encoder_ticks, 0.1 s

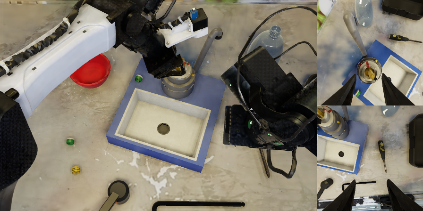R joints 37 75 69 -68 13 41, 236 -168 173, 34 -3 -94, -9 -100 0, 65. L joints -34 126 116 -51 21 33, 416 -41 143, 16 -55 -82, -96 -29 0, 54. Camera 4 0 696, 48 0 -88, 0 -100 0
2471,2901,2829,1279,2200,2512,65,1666,3478,3367,1466,2289,2429,54

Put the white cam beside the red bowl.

2471,2901,2829,1279,2200,2512,66,1661,3488,3350,1494,2286,2425,54
